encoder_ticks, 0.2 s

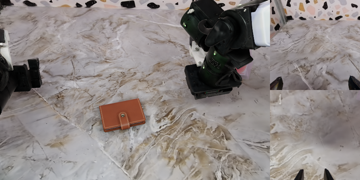R joints 34 91 58 -45 8 19, 274 -150 74, 27 1 -96, 22 -97 5, 27. L joints -3 82 7 57 -13 -1, 333 314 97, 95 14 -27, 14 -99 -4, 91. Camera -120 -14 517, 67 4 -74, 5 -100 -1
2438,3080,2713,1534,2134,2270,27,2009,2978,2132,2700,1905,2036,91

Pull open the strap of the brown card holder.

2632,3023,2661,1678,2263,2445,32,2009,2978,2132,2700,1905,2036,91
